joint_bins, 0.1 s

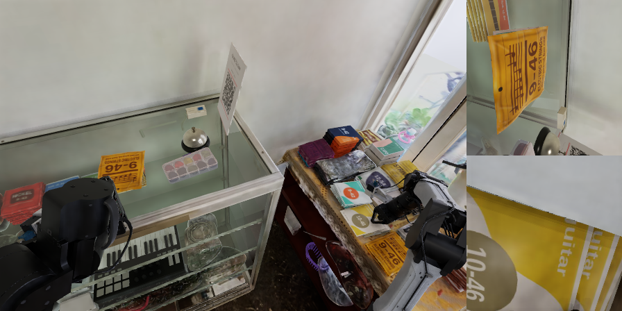R joints -34 122 95 -65 -12 -55, 354 -501 49, 10 19 -98, 37 -92 -14, 37. L joints -33 62 110 -81 -42 -114, 217 306 465, 89 23 -40, 39 11 92, 44. Camera -70 59 862, 69 -2 -73, -3 -100 0

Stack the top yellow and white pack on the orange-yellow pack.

128 128 128 128 128 128 96 129 128 128 128 129 129 119
